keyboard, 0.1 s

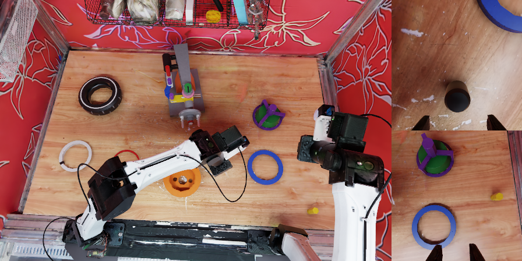R 316 668 226, 7 88 48, 99 1 -15, 27. L 77 830 223, 23 97 11, 45 -1 -89, 52. Camera 890, -1 93 38, 100 1 0

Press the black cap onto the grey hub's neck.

R> x1 L> d2 f6 w1 x1
